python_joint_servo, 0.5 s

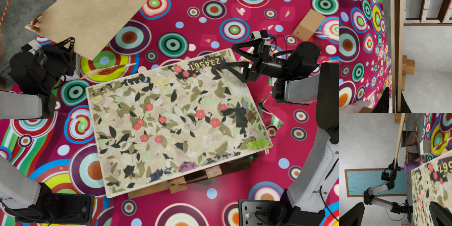R joints -5 130 57 71 -81 90, 433 -183 323, 24 97 -1, -2 0 -100, 92. L joints 6 111 38 61 20 -85, 476 299 323, 95 -25 -19, 18 -6 98, 12. Camera 50 -21 938, 32 2 -95, 3 -100 -2
right.servo_j([-0.091, 2.269, 1.001, 1.242, -1.420, 1.569])
right.gripper.move(0.092)
left.servo_j([0.098, 1.933, 0.670, 1.061, 0.345, -1.487])
left.gripper.move(0.012)

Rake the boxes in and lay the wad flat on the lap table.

left.servo_j([0.112, 2.180, 0.866, 1.235, 0.950, -1.521])
left.gripper.move(0.000)
